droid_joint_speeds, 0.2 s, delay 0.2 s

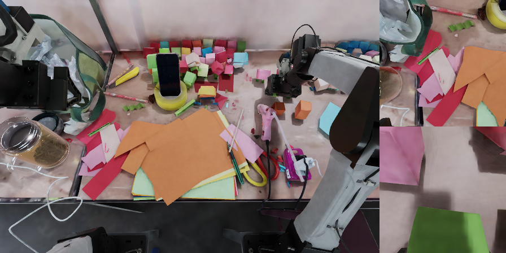R joints -10 127 97 -40 -2 -4, 499 -310 33, 35 -2 -94, -10 -99 -2, 54. L joints 12 78 98 -85 6 12, 274 273 303, 44 0 -90, -1 -100 -1, 92. Camera 67 18 571, 47 -1 -88, 0 -100 1

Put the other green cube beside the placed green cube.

[-0.12, -0.43, 0.28, -0.54, -0.11, -0.19, 0.26, 0.00, 0.00, 0.00, 0.00, 0.00, 0.00, 0.00]
